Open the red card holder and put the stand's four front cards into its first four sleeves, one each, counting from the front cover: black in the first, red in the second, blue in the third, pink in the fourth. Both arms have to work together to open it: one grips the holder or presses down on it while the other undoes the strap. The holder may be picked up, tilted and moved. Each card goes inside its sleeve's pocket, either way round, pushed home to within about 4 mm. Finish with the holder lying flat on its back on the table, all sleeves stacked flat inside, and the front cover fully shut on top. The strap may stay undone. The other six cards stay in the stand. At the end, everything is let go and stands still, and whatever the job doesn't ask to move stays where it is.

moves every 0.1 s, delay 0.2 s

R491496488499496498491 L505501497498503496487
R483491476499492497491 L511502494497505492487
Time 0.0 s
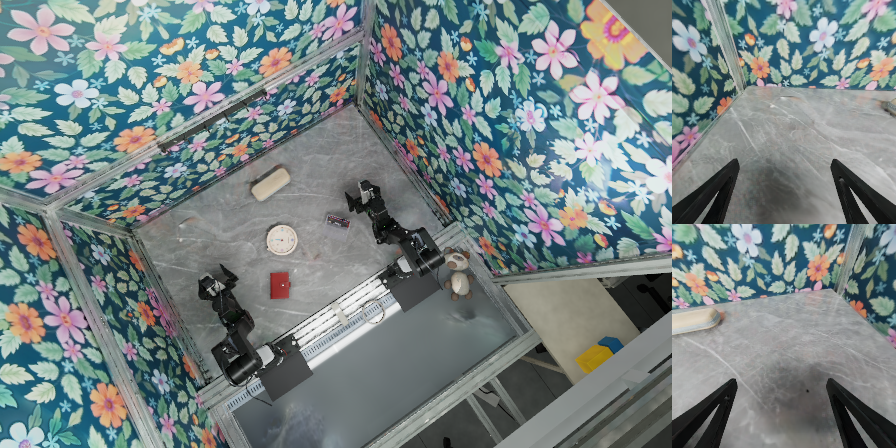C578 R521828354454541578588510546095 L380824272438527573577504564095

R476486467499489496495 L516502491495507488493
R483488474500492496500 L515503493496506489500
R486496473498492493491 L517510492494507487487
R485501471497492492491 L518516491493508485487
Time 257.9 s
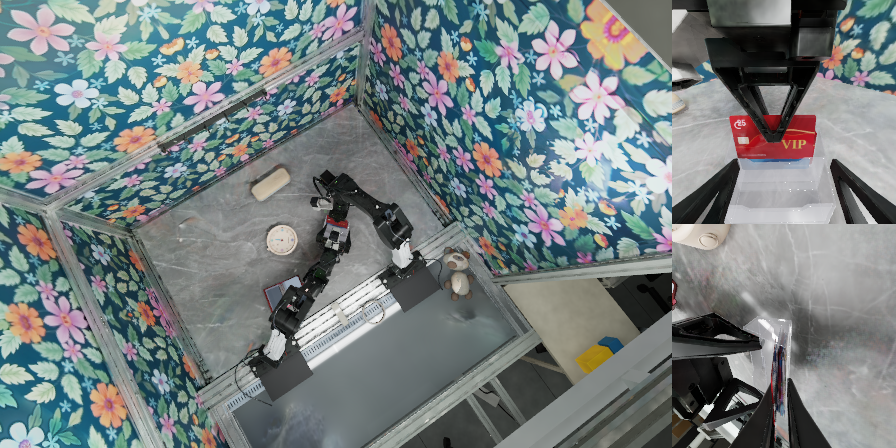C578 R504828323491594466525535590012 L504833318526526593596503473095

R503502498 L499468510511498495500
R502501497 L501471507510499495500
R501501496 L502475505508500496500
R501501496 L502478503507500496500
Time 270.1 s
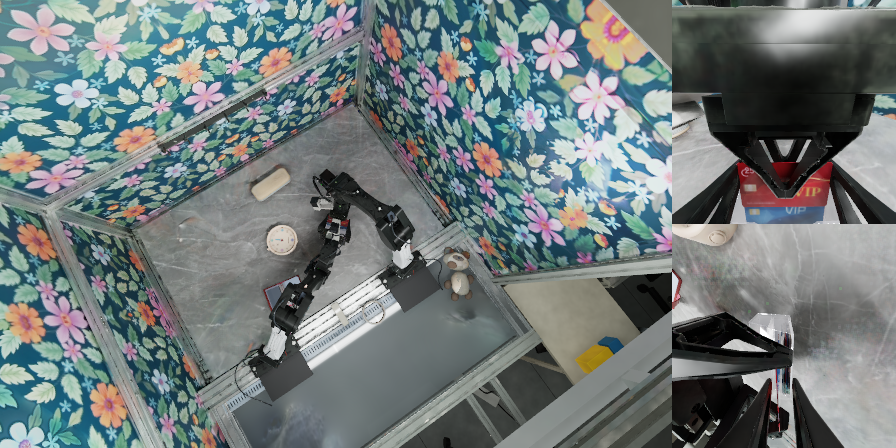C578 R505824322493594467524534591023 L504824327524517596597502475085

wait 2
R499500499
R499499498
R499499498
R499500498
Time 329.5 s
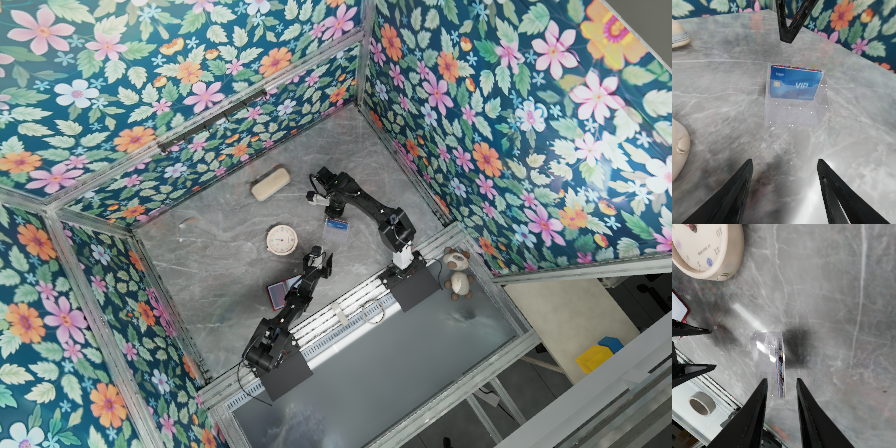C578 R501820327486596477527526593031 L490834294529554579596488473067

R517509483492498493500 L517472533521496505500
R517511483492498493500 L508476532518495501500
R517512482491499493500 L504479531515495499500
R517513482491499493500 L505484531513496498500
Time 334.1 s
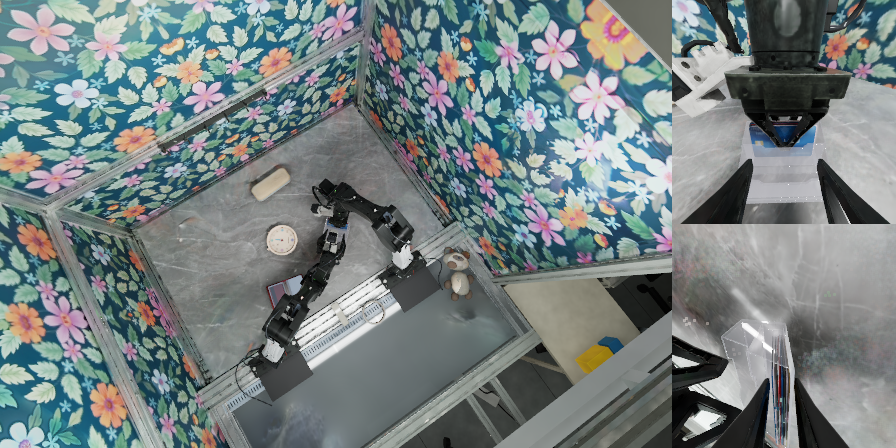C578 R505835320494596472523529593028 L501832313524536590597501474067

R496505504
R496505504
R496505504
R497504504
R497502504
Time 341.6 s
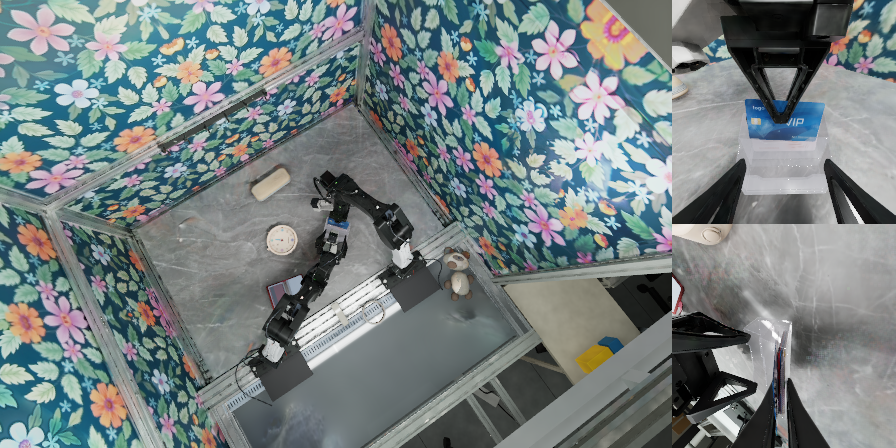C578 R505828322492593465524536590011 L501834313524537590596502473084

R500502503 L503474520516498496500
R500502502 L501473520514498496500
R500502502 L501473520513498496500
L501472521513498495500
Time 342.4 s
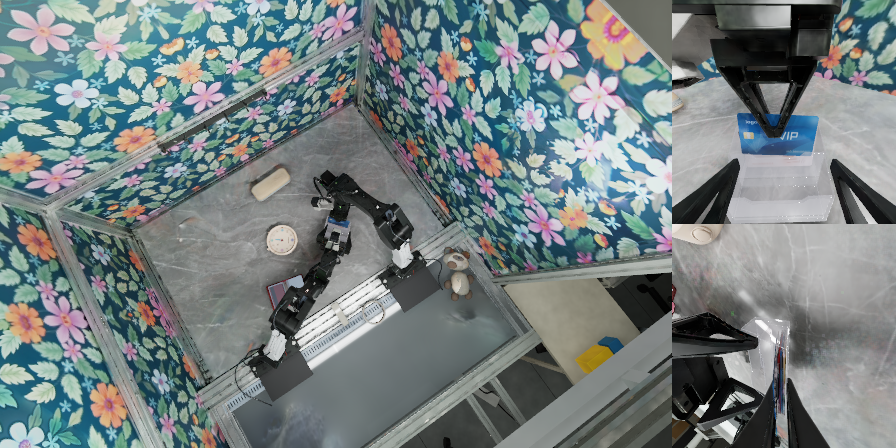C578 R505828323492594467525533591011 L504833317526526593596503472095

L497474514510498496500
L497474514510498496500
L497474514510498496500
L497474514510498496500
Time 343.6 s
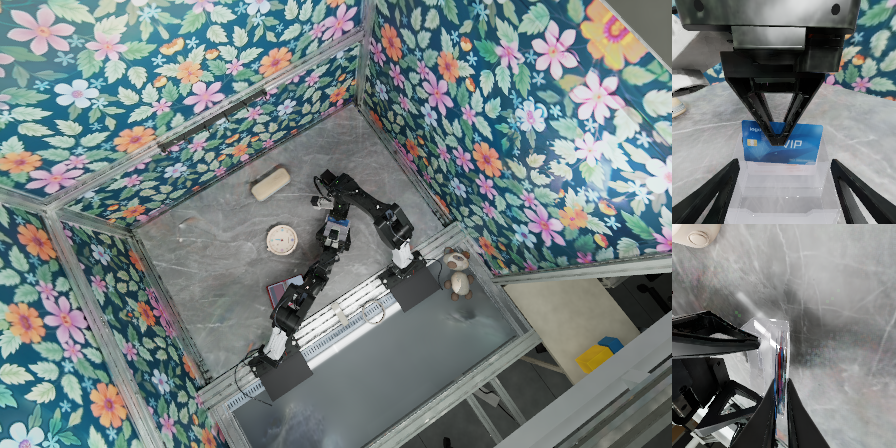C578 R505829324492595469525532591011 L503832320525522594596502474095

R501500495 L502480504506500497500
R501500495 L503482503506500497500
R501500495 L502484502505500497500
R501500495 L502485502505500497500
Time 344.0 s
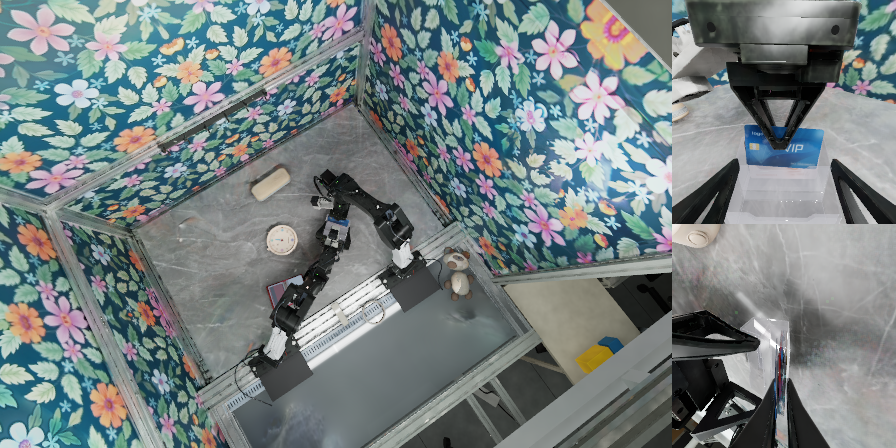C578 R505829324492595469525532592011 L503831321525521595597503474095

L501492500
R499502509503502501500 L502510493496501502500
R497503513504502501500 L503517491494502503500
R497503512504501501500 L503517492493502504500
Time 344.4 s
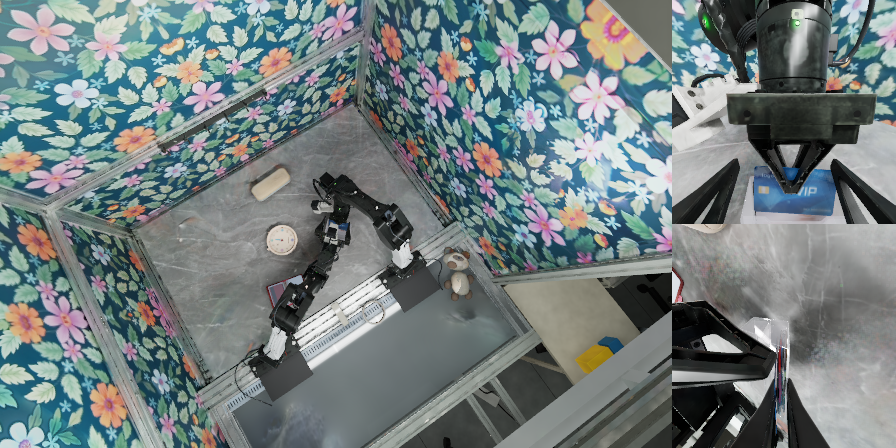C578 R506827320495593463523537590011 L503823324524510597597500476095

R497503512504501501500 L501516493494501503500
R497503510504501501500 L502512495495501503500
R498502508503501501500 L502506496497501501500
R499502506 L503501498
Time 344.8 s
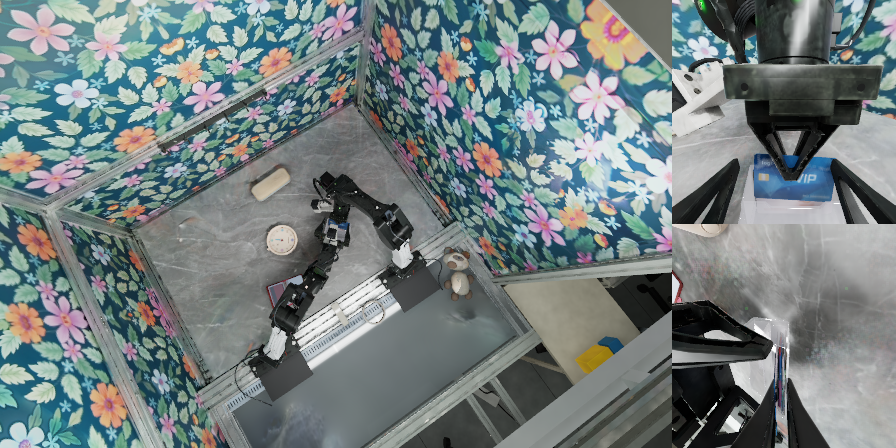C578 R505828321493593464524536590011 L502826323523514596597501476095

R500501504 L502498499
R501501502 L501496500
L501495500
L501495500
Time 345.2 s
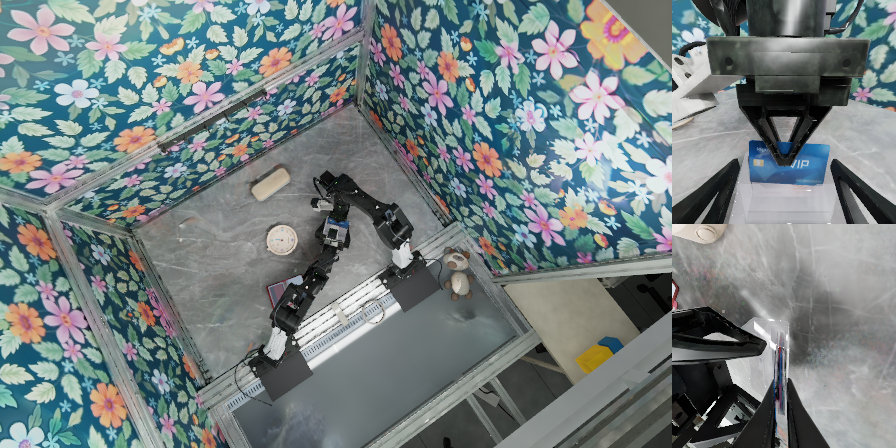C578 R505828322492594466524535591011 L503828322524517596597502476095

L501497500
hold
hold
hold
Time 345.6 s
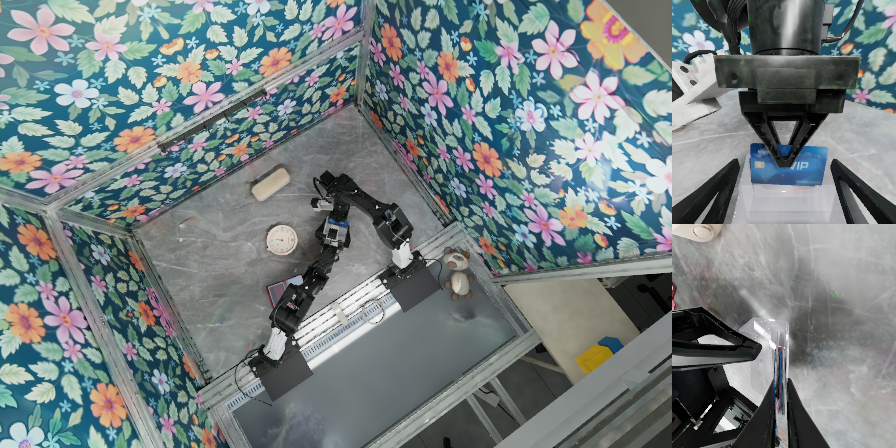C578 R505829323493594466524534591011 L503827322524516596597502476095

L502499504
L503499506
L504499508
L505499510
L506501511
L505504511
L505508511
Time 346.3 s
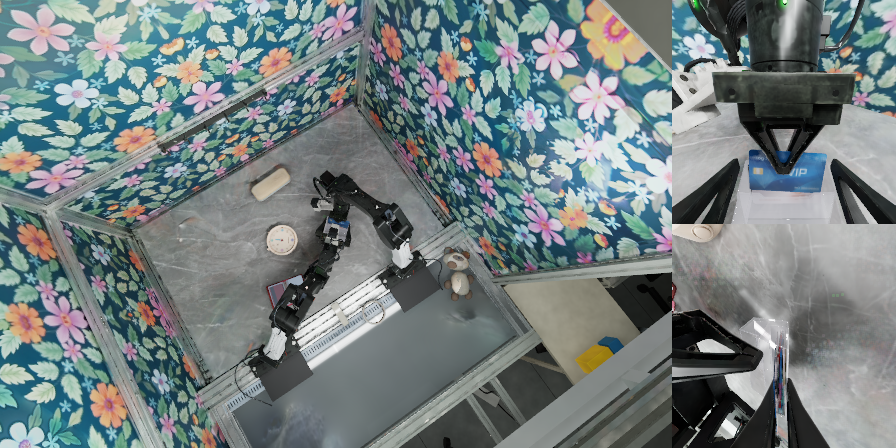C578 R505829323493594466524534591011 L504825323524515596597501476095

L504512509
L502515507497500502500
L501518505497500502500
L501519504496500502500
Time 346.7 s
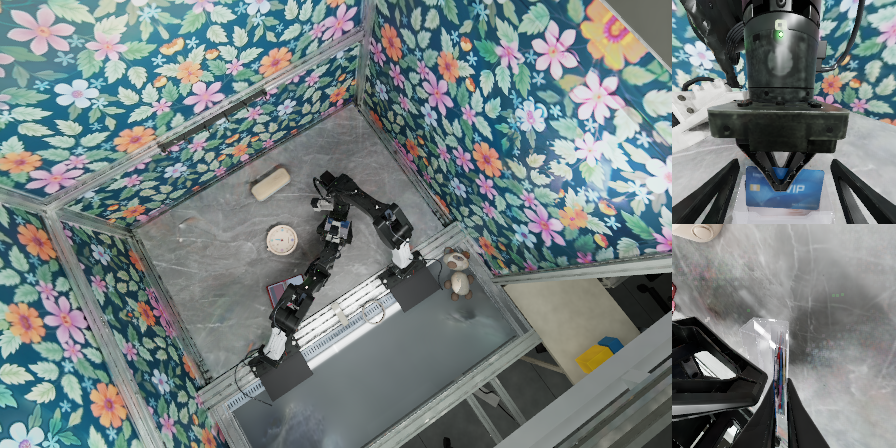C578 R505829323493594466524534591011 L505822325524512596597501476095

L501518504497500502500
L501518504497500502500
L500515503497500502500
L499509502
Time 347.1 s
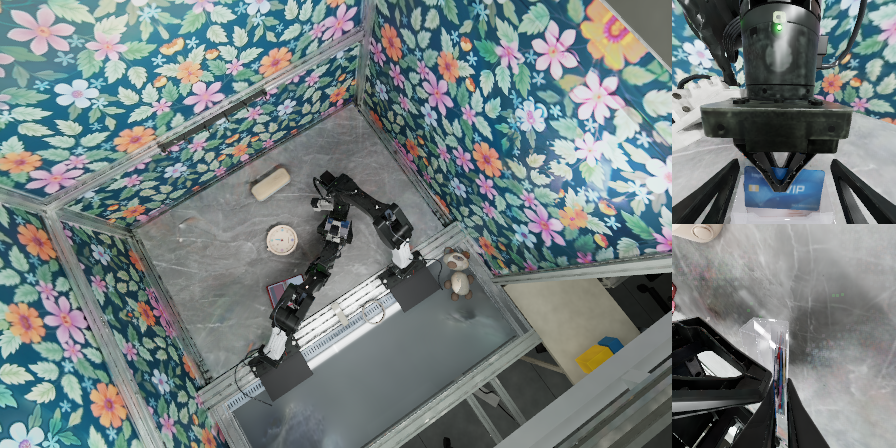C578 R505829323493594466524534591011 L505824326524514596597501476095

hold
L500498501
hold
hold
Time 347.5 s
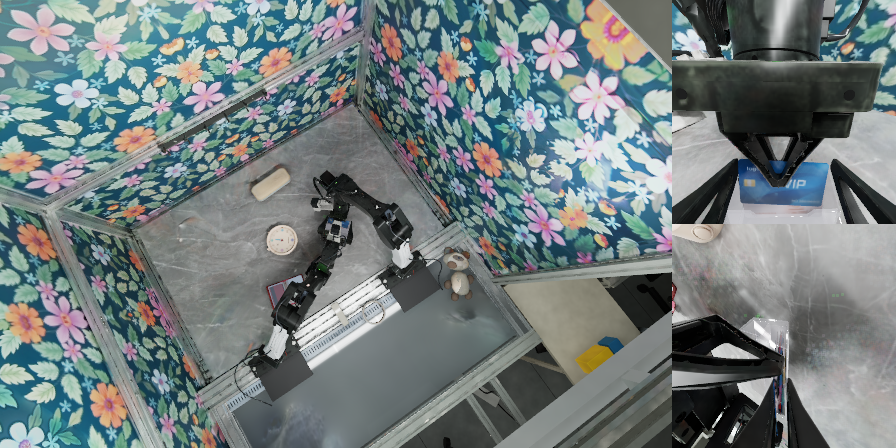C578 R505829323493594467524534591011 L505827326524516596597502475095

hold
L500499500501500500495
L500499500500500500495
L500500500500500500492
L500499500500500500492
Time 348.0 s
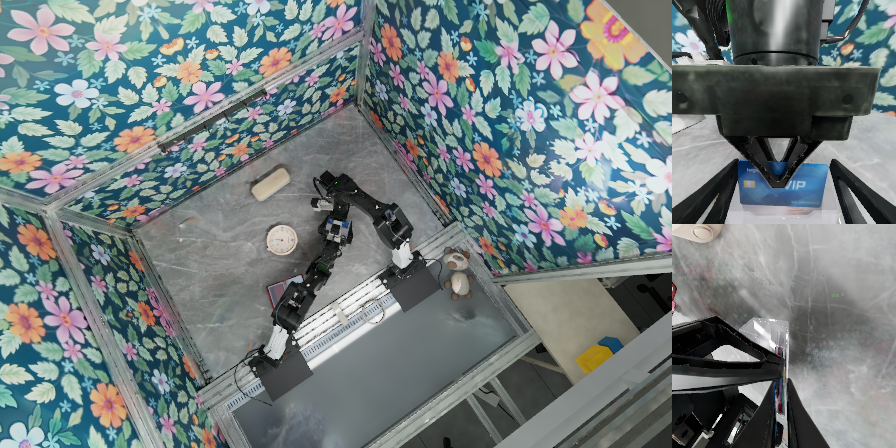C578 R505829323493594467524534591011 L505827326524516596597502475092

L500499500500500500492
L500500500500500500492
L500500500500500500495
L500500500500500500495
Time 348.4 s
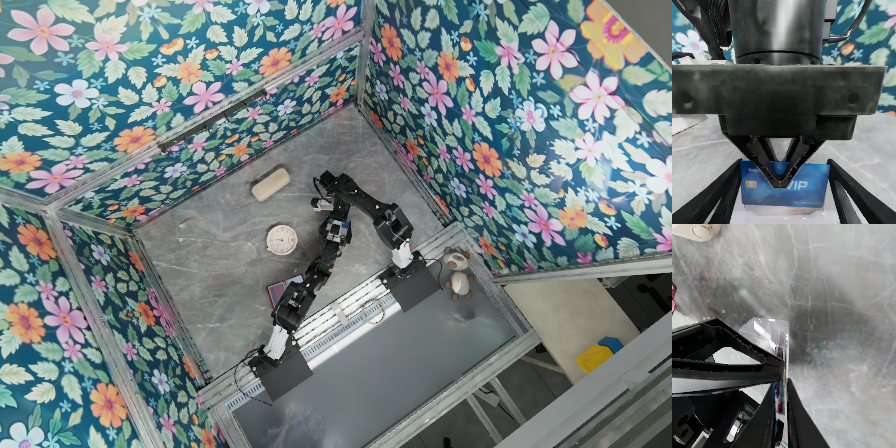C578 R505829323493594466524534591011 L505827326524516596597502475086

L500499500500500500506
hold
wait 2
R499500500501500500514
R499500500501500500513
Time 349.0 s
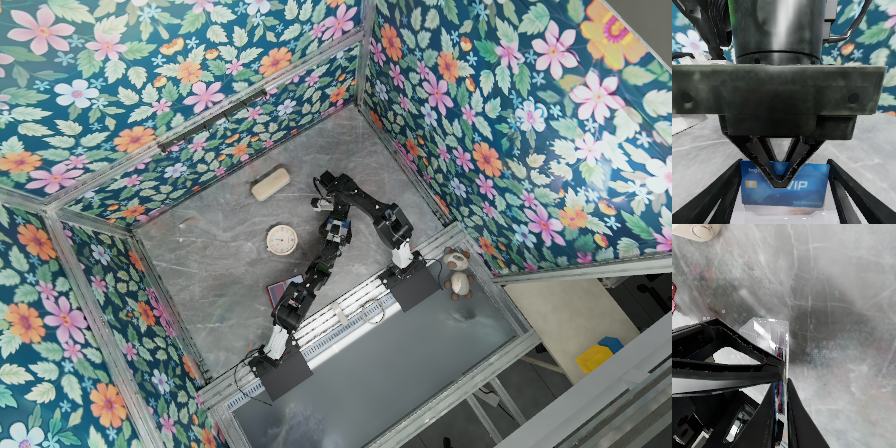C578 R505829323493594466524534591011 L505827326524516596597502475085

R499500500500500500508
hold
hold
hold
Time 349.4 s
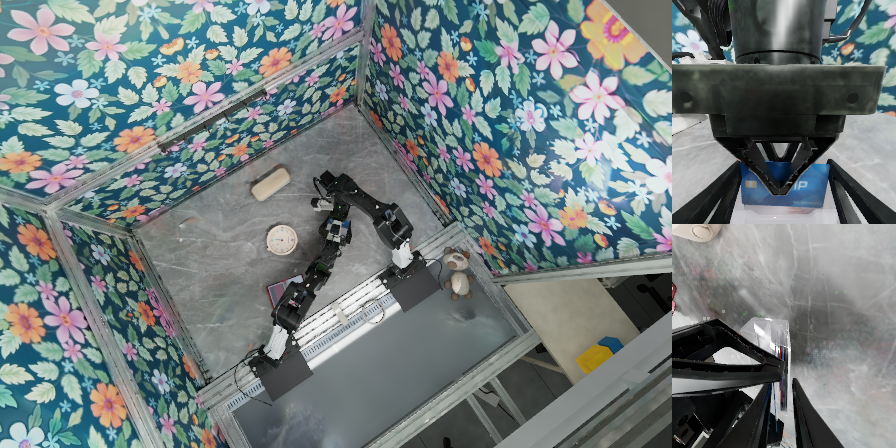C578 R505828323493594466524534591023 L505827326524516596597502475085

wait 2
R501496501
R501493502 L500497501
R502491502 L500497501
R503490500 L501496501
R505493499 L501495501
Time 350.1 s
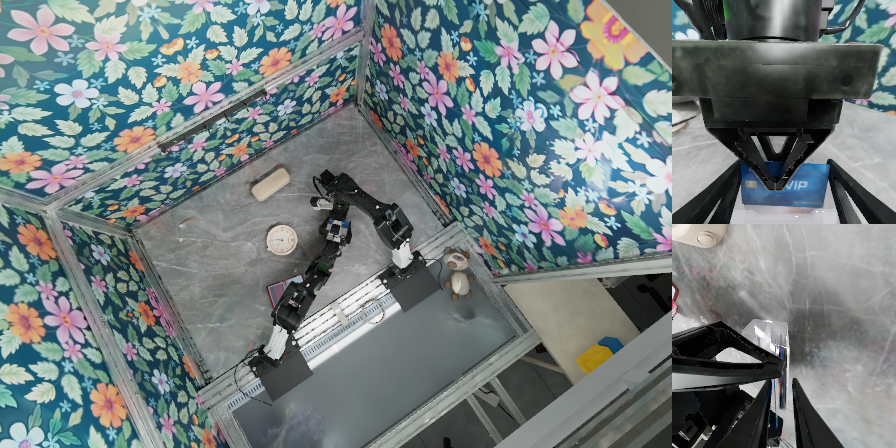C578 R504827324492594467524534591023 L505827326524517596597502475085

R505494497 L501493502
R504495496 L501491502
R504494495 L501490502
R503493495 L501488502
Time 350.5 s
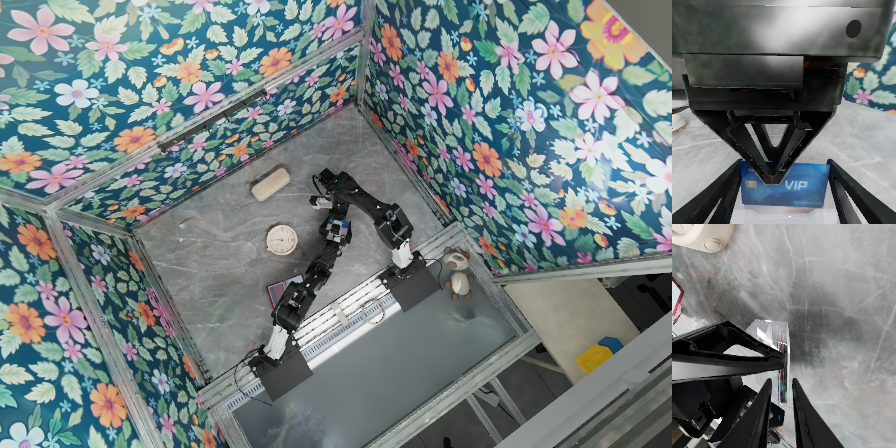C578 R504825324492594467524534591023 L505828326524518595597502475085

R502493496 L501488502
R502494496 L501488502
R502495497 L501487501
R503496497 L501487501503500498500
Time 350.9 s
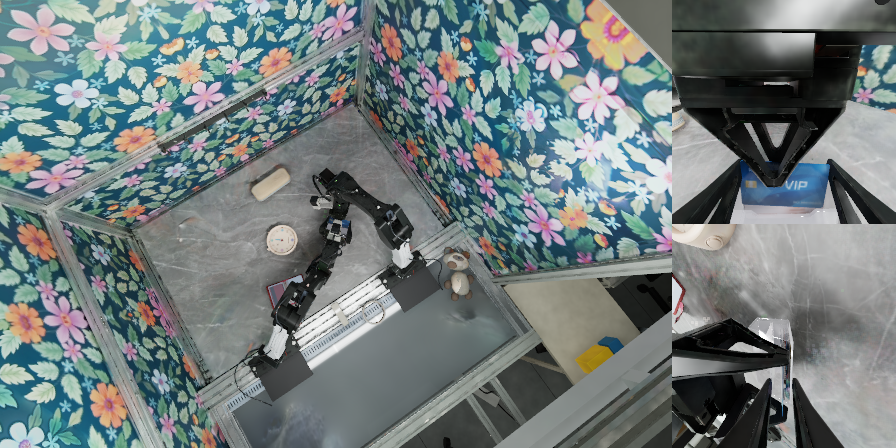C578 R505825323492594467524534591023 L506828326524519595597502475085

R503497497 L501487501503500498500
R502497497 L500487501503500498500
R502497498 L500487501503500498500
R502498498 L501488501503500499500
L501489501
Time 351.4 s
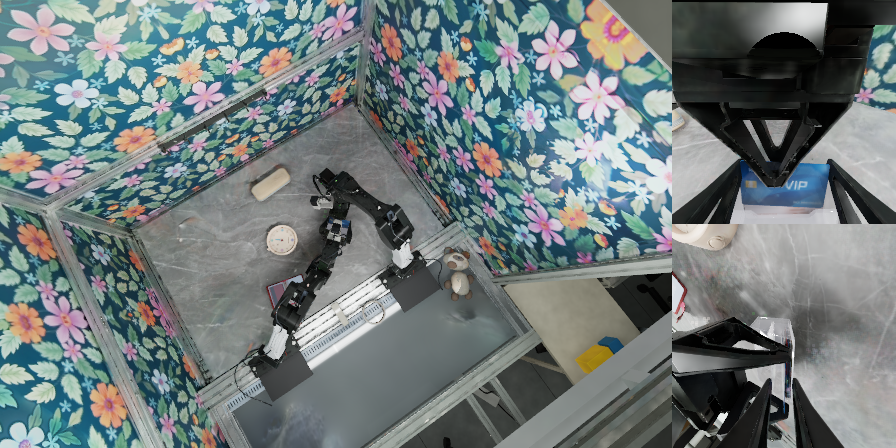C578 R505824323492594467524534591023 L506828326524519595597502475085

L500492501
L500495501
L500498500
hold
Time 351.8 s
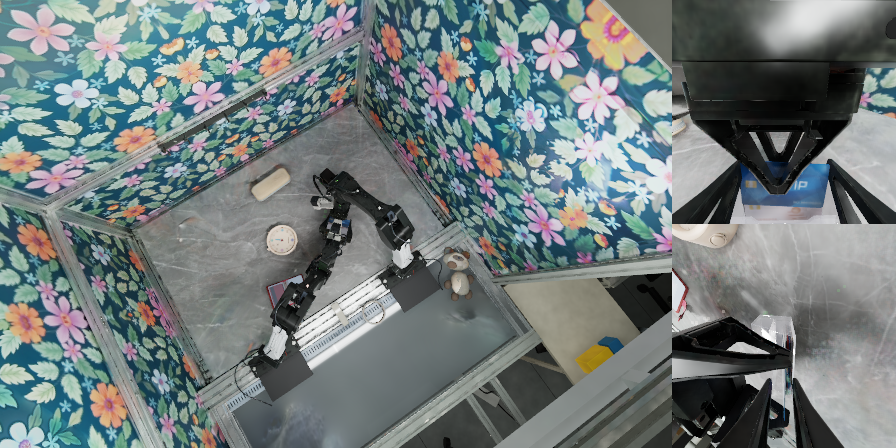C578 R505824323493594466525534591023 L506825327524517596597502475085

hold
hold
hold
hold
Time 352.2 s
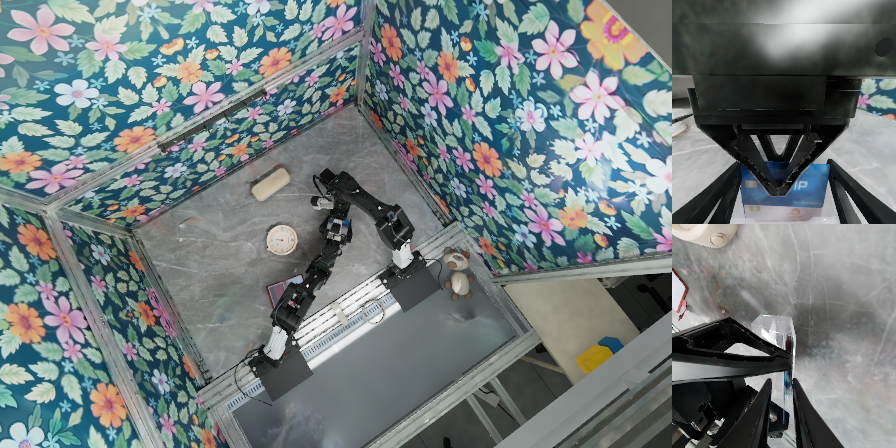C578 R505824323493594466525534591023 L506825327524516596597501475085

hold
R500501502
R500501503
R500501502
R499501501
R500502501500499500495
R500502501500499500495
R500502501500499500492
R500502501500499500492
R500502501500499500493
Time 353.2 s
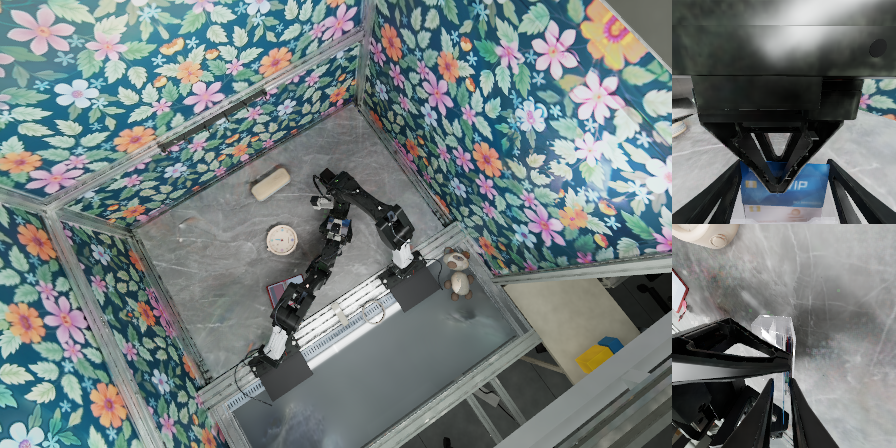C578 R505823323493594467525534591018 L506825327524516596597502475085

R500502501500500500495
R500502501500500500495
R500501501500500500495
hold
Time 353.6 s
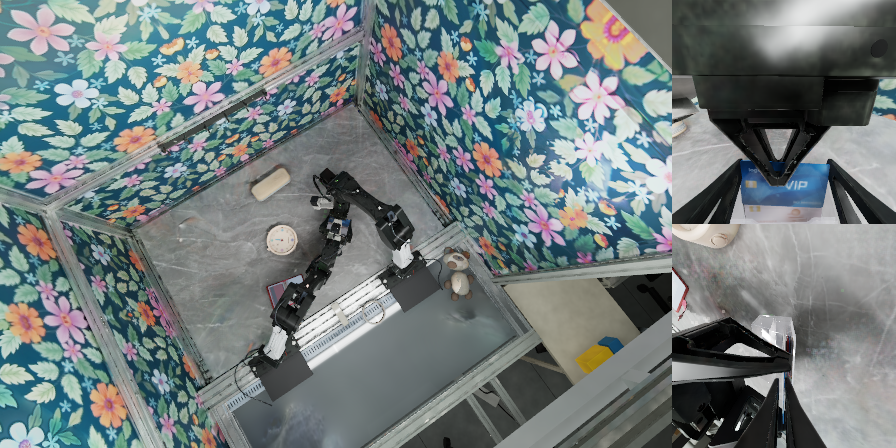C578 R505823323493594467524534591006 L506825327524516596597502475085

hold
hold
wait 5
L500501500499500500514
L500501500499500500510
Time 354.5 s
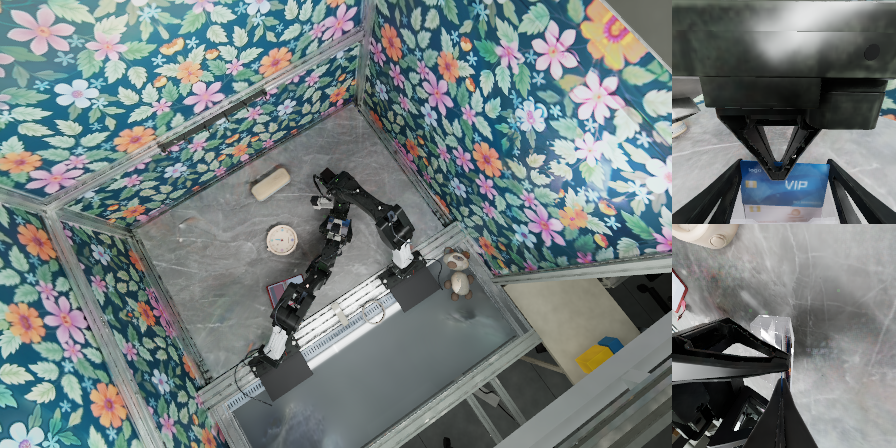C578 R505823323493594467524534591001 L506825327524516596597502475085

L500501500499500500507
hold
hold
hold
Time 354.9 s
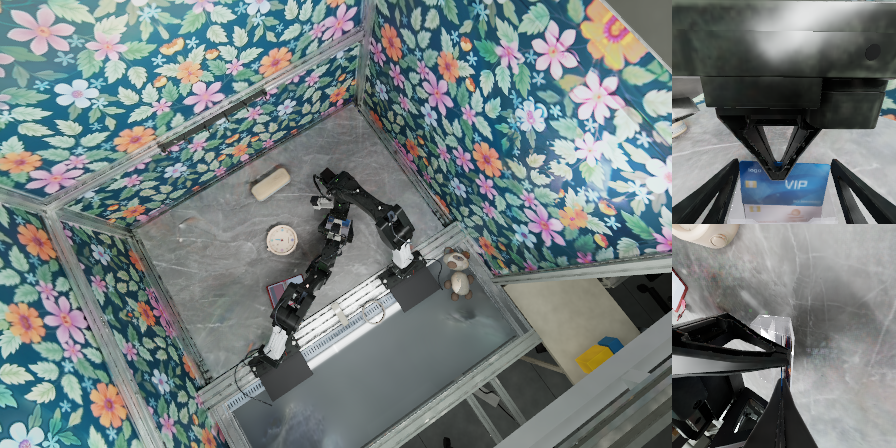C578 R505823323493594467524534591001 L506825327524516596597502475095

hold
hold
L496498486
L492495471
L491496473
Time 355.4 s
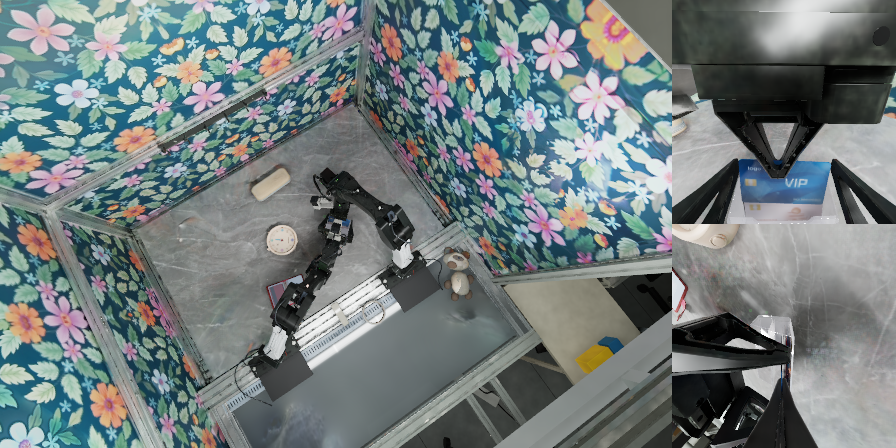C578 R505823323493594467524534591001 L506825327524517596597502475095

R500495501 L492490470502500498500
R500489502 L492487468504499497500
R501486502 L488491462502499498500
R503480500 L481490464500502500500
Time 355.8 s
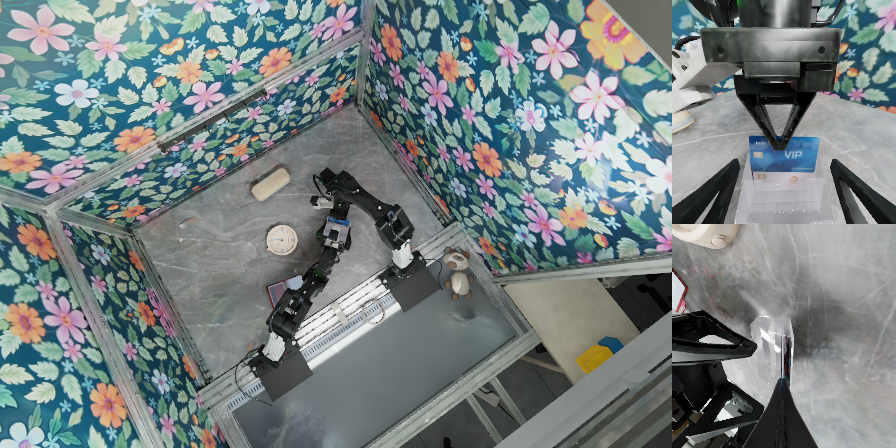C578 R505823324492594467523534591001 L503824318525519595596503474095

R505476498 L474491468498506502500
R506472497 L470494469496510504500
R500481486495503501500 L468501470494512507500
R494491475492506503500 L470508467491515509500
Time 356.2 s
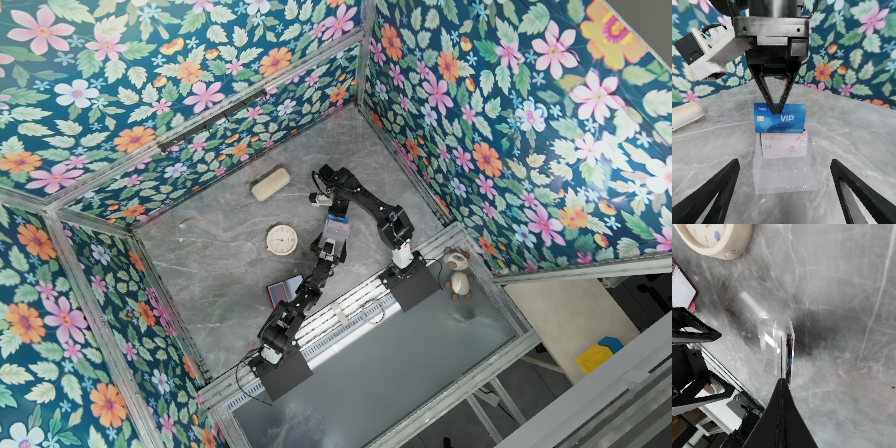C578 R504817325491594468523533591001 L498821306529520594595503470095

R489498467490509506500 L474514465489517511500
R485498463489511508500 L475517462488518511500
R479495464490512511500 L476518461488519512500
R476493468491513513500 L477522460486519512500
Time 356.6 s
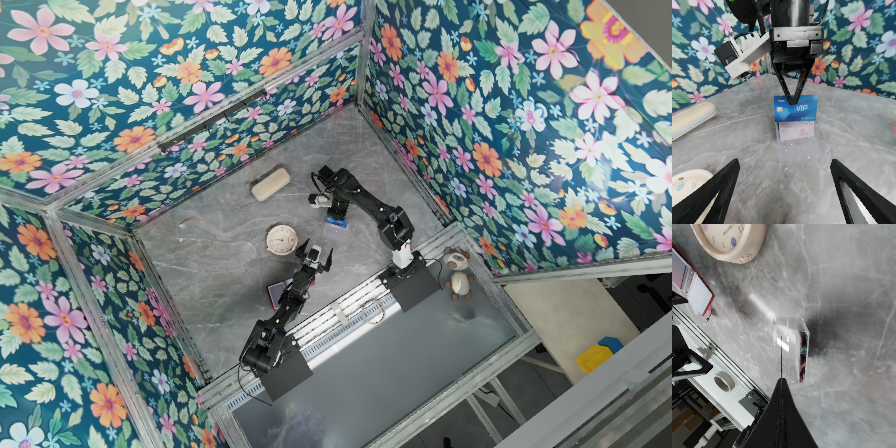C578 R503816320489592461528540587001 L486816298536526590592506461095

R475494469491513513500 L477523459485519512500
R475495469491513514500 L477525457485520512500
R474495470491513514500 L477528455484520512500
R473494469491513514500 L477530453483520512500
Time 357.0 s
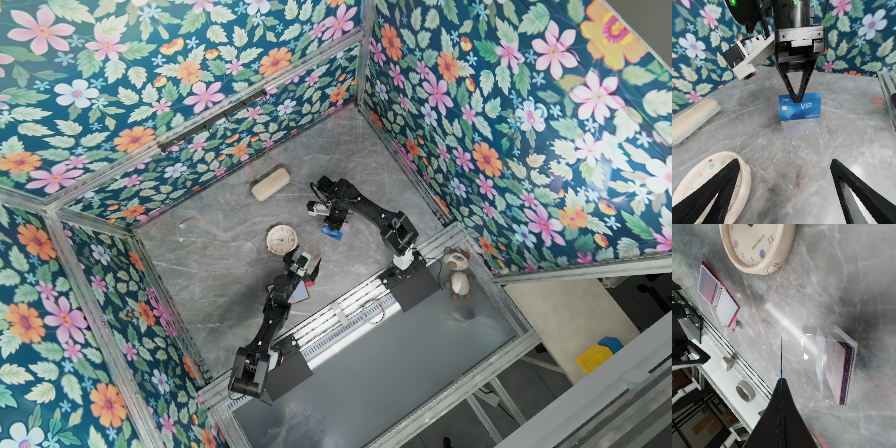C578 R498816309478586454533551579001 L475814289545535582585511449095

R472493470491513515500 L478529451482521511500
R472493471491513515500 L479526452482521510500
R471492472490513515500 L480519454483521509500
R470492473490514516500 L480515454484522508500
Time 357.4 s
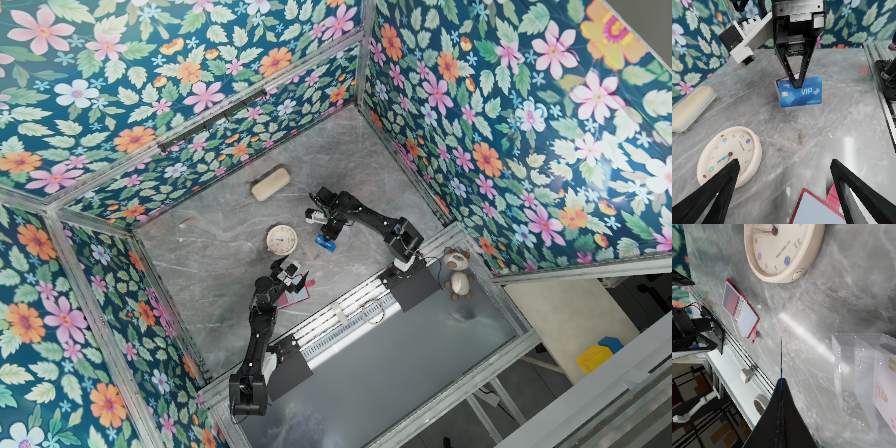C578 R493817299466579449537561570001 L464817278550548572577514437095

R470491473490513516500 L481514452484522507500
R470490473490513516500 L481514450484522506500
R467487474490513517500 L483514448483522505500
R467487475491513517500 L484514448483522504500
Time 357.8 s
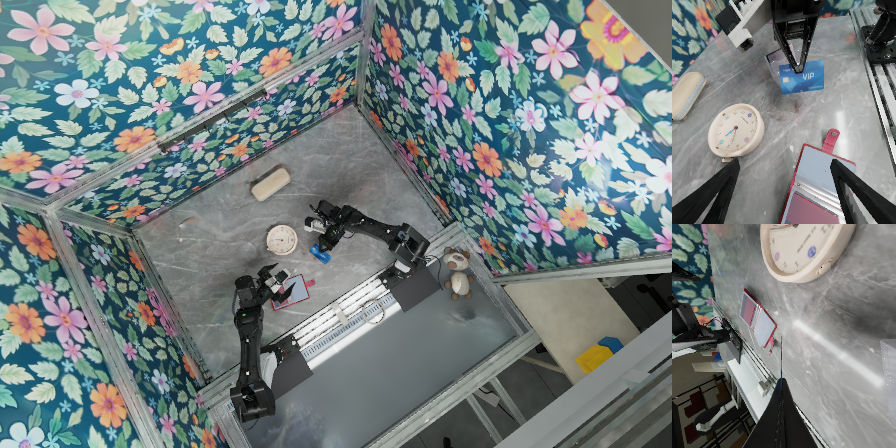C578 R488819290455571446540571558001 L453817269552561560566516427095

R467486475491514518500 L484512447483522503500
R467484476491514519500 L484509446483522502500
R466482477491514520500 L484508447483521502500
R463480476490515521500 L498513459486517499500
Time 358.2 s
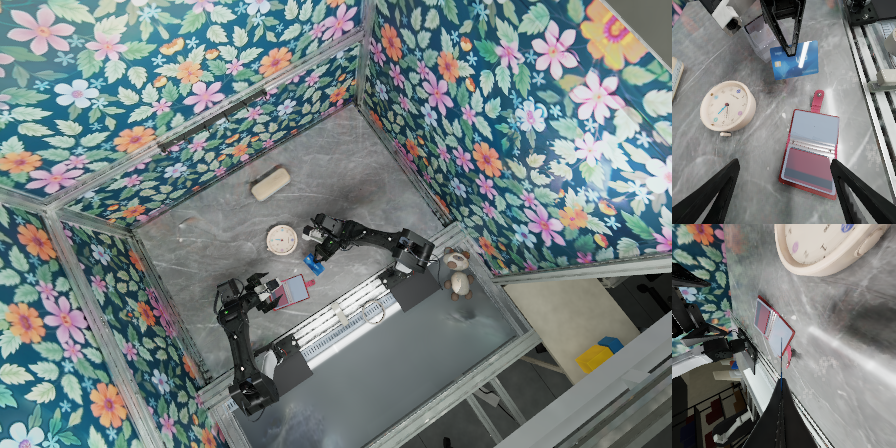C578 R482822280444562445541579546001 L443819259553572545553514416095

R460478474490517522500 L513518471488513497500
R464477483493516520500 L520517480490509495500
R463478483492518521500 L518515483490505494500
R462479483491520521500 L512512486491502494500
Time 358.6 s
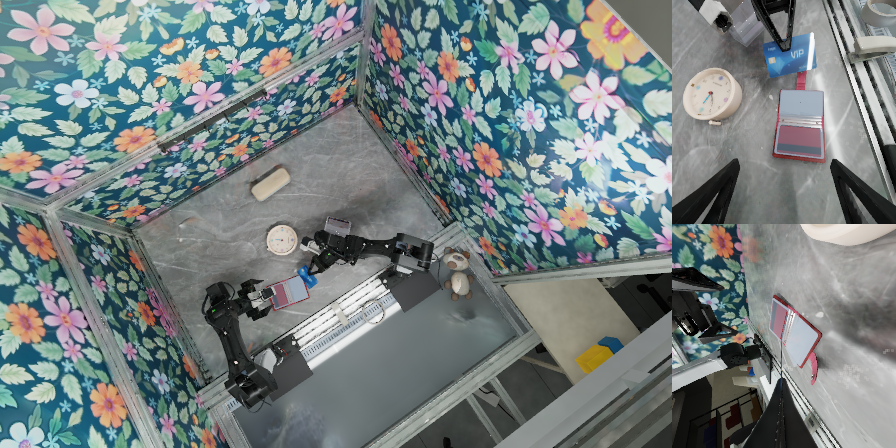C578 R476823268434550444538587532001 L438820252554577534541512410095

R468480486492518520500 L509510488492501494500
R468476483490518521500 L508509488492501494500
R466470485490520523500 L509509488492501494500
R469470488491519522500 L509509488491501494500
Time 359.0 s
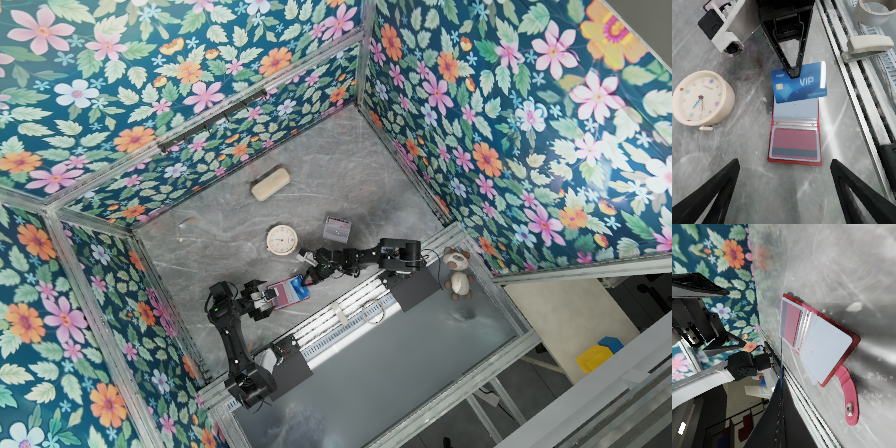C578 R470825259425541448535591521001 L440821251554577532539511409095

R471474492493514519500 L508508488492501495500
R471475503496512517500 L507505491494501496500
R471475505497510516500 L505502493496500497500
R476472505498508515500 L503500496
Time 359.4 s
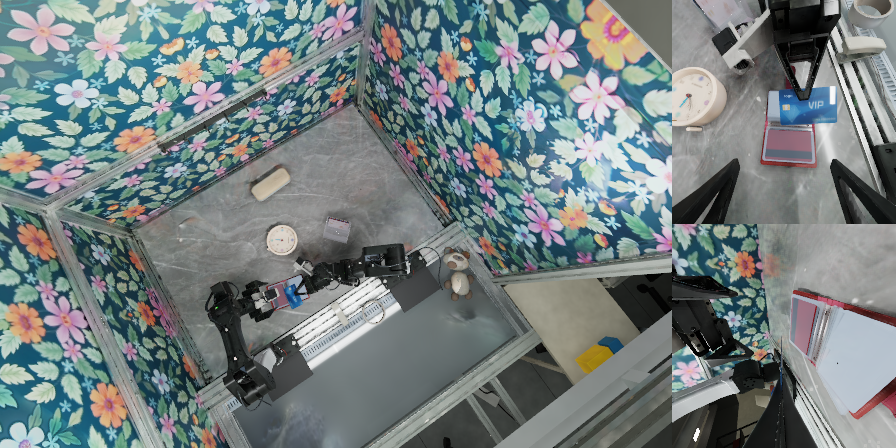C578 R464827251418532454531594511001 L441823250557577528539505408095

R480473502499506514500 L502500498
R482475501499504513500
R482477501500504513500
R483479501500504512500
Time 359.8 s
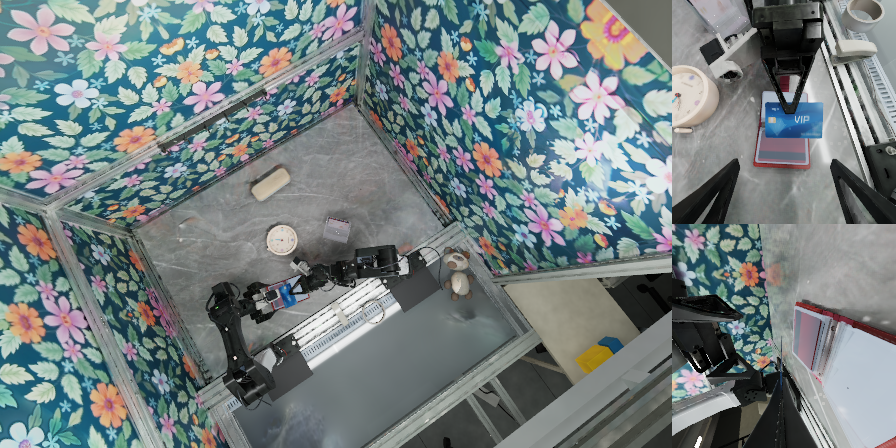C578 R459828252415530457529595509001 L442823248558577526538502408095

R484478500500504512500
R484477500499504512500
R484477500499504512500
R487477502499504512500
